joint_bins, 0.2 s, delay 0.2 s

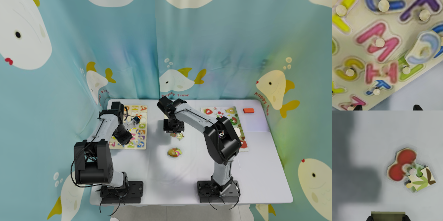R joints 37 107 79 -61 0 38, 273 -18 77, 1 2 -100, -1 -100 -2, 27. L joints 3 85 53 -58 0 48, 235 240 69, -1 0 -100, -71 -70 1, 50. Camera -115 18 930, 52 0 -85, -1 -100 0

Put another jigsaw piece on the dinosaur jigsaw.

121 145 153 120 129 93 32 128 128 128 128 128 128 132
